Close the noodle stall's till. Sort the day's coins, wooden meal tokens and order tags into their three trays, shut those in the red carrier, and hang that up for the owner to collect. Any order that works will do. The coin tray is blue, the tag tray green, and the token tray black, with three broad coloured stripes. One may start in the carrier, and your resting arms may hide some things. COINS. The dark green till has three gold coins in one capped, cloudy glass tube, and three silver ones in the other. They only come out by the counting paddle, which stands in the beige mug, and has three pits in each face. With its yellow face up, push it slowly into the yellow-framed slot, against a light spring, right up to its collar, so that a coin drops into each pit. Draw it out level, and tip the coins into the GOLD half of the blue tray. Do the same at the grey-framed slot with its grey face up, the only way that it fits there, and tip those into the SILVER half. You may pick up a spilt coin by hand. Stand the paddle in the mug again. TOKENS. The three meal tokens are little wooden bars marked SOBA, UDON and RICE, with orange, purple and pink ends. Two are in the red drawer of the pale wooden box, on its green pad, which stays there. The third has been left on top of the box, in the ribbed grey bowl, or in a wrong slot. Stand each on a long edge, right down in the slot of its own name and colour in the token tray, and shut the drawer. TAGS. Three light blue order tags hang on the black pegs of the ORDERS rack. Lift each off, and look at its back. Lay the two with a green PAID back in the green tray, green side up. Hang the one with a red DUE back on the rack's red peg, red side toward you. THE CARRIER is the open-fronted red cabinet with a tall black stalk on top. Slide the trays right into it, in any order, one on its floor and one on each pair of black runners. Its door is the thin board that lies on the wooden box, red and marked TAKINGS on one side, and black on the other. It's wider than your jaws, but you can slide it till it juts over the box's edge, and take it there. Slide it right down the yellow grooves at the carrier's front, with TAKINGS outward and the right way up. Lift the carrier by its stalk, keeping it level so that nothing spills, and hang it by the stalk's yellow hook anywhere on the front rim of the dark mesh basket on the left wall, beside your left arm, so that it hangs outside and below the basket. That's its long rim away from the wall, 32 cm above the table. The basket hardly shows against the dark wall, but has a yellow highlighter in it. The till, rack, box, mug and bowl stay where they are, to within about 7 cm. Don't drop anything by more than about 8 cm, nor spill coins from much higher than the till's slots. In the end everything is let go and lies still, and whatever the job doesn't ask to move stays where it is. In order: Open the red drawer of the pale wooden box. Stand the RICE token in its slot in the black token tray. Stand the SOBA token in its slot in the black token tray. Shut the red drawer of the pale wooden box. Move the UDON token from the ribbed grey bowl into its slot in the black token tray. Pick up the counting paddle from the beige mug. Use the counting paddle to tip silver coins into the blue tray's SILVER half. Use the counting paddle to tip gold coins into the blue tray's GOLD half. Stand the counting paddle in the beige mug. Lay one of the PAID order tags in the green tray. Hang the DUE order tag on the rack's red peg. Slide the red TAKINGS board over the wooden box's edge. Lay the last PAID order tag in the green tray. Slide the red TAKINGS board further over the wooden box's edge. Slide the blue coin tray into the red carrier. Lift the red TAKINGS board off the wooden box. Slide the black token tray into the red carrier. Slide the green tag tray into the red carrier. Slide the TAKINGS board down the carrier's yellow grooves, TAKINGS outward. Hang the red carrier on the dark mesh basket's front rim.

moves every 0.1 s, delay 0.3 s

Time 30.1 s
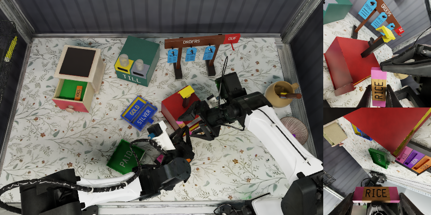C567 R521690315428569495560559447063 L520690315533525591568427496020

R499502496
R499502496
R500502496
R500502497
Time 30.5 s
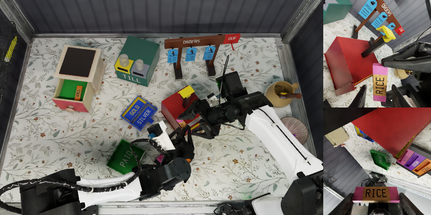C567 R521690317427569496560561448063 L520690315533526591568427496034

R500502497 L494500493
R500501497 L489500487500500502500
R500501498 L478498481497502504500
L472494478496503505500
R500499497501499498490 L464494492494503506500
R500498496503498497490 L462501506492504509500
R500496494505496497490 L461509516491505512500
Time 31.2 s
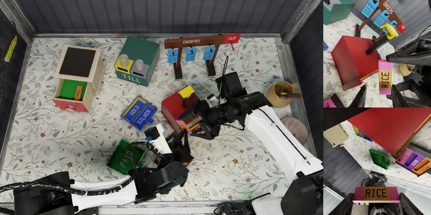C567 R521690316428569495560560447063 L516690311534528590571430496034

R500494496506497497490 L468514516492504513500
R500492493508494496490 L470514511491507514500
R500489489511491495490 L469513510490509514500
R500486486513489495490 L463511512489510514500
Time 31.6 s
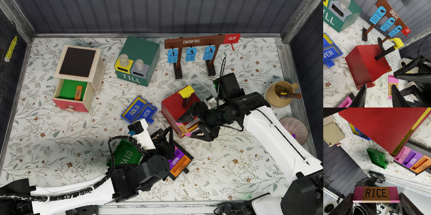C567 R520691315429570494562558447063 L506687312534534588573432498034

R500485491512491497490 L473509508492508511500
R500484491514490496490 L477507506492509511500
R500484489515489495490 L476506508491511511500
R499482486516487494490 L469501515491510511500
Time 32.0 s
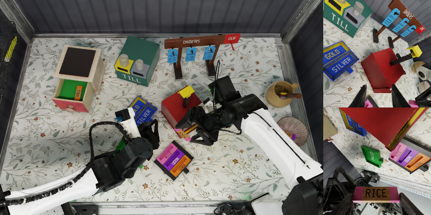C567 R520691310434574490569556454063 L492688320532546583581441502034

R499482486517486494490 L466496517492510510500
R499484489517486494490 L471495515492512510500
R499487489516486493490 L472499513491513511500
R499492493514485492490 L470504513490513512500
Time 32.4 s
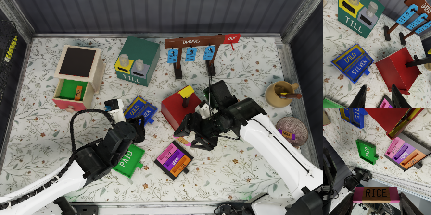C567 R519690304440579489577554467063 L481691324530557576587450504034

R498495496513485492490 L470507513489513512500
R498499499512484492490 L470511514487513512500
R499500501509489494490 L483509508490511509500
R499503503508488493490 L482507508491511509500
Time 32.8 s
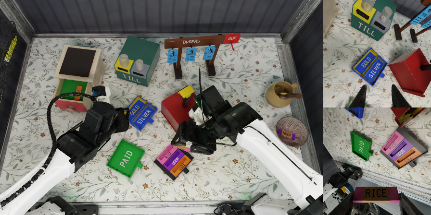C567 R517689299448584488585550484063 L469691330528567568591459503034

R498503505508487493490 L477505509492510509500
R495504506509484492490 L468504516491510510500
R495507507508483492490 L463506518491509510500
R496509508508482492490 L465508516490510511500
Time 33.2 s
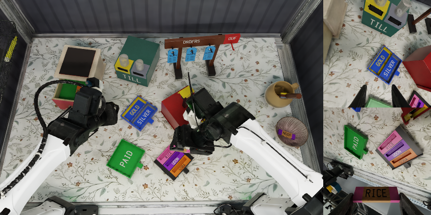C567 R517691297456589487590544498063 L460694334525578558595469500034

R496510510507483492490 L466509514489511511500
R496510510507482491490 L465508514489510511500
R496509510507482492490 L463508514489510512500
R496509509507482492490 L462509513489509512500
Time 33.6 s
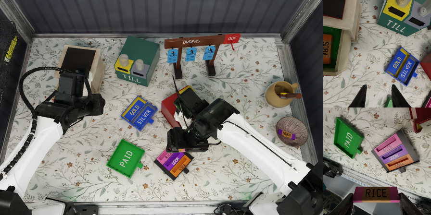C567 R514696298466593484592536513063 L447696340519585549598479499034

R498505508506486494490 L473507509492508509500
R497508509506484492490 L472508510492508510500
R496511510506482491490 L469508513491508511500
R496509509505484492490 L472506515492506509500
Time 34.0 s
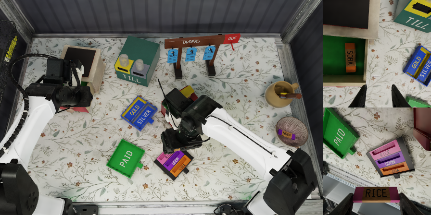C567 R513700299476595482592528527063 L436698345513591540599488495034

R496512509505482490490 L477506512494505508500
R496514510506479489490 L485506506495505507500
R494517511506476487490 L491503504496504505500
R495520511506474486490 L493502504498502503500
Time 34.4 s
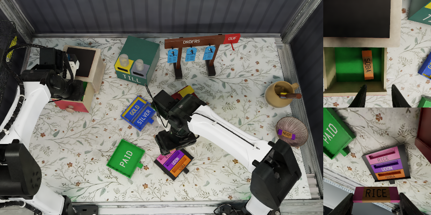C567 R511705301488598482588519543063 L427701351507594532599496489034

R497520511506475486490 L495502503
R499517511505478487490 L496501502
R501510510504483490490 L496501502
R503508508503489494490 L496501502
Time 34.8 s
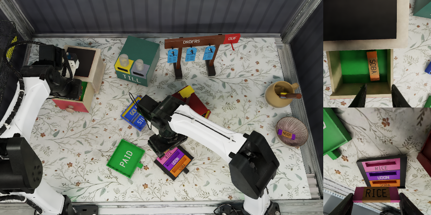C567 R507713302503599484578508562063 L425701352505596529599500485034

R504507506503494497490 L497501503
R504507505502496498490 L498501502
R503509504501497499490
R503510503
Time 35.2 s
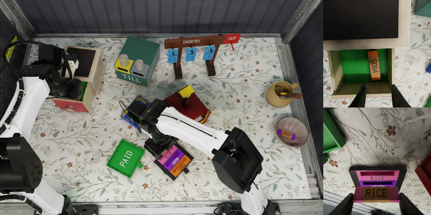C567 R506718304514598487569500572063 L424701352504596529599500485034

R502509503
R502510504501499499490
R500510505501500500490
R501509505
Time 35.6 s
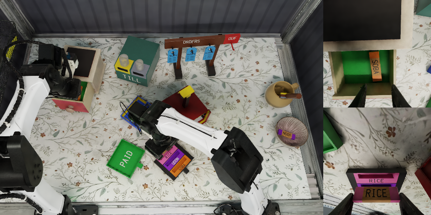C567 R507720304514598488568499573063 L424702352504596528599501485034

R502507504
R502504503
R502503502
R502503502
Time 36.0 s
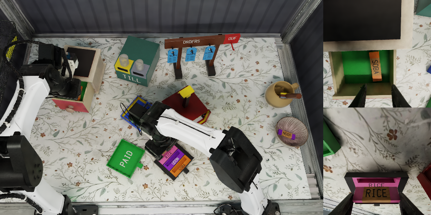C567 R506722304513598488568499574063 L424702352504596528599501485034

R503502502
R503502502
R502502501
R502501502
R501501501
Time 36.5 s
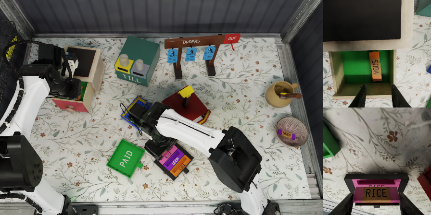C567 R506722304513598489568499574063 L424702352504596528599501485034

R501500501
hold
hold
R498498499500502502490
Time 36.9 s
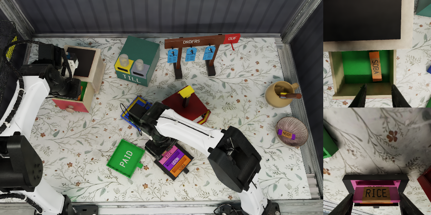C567 R506723305514598489567499574063 L424702352504596528599501485034

R496497497500505504490
R497500496500505504490
R497501497500504503490
R496501498499503502490
R495500499499503502490
R496500498499503502490
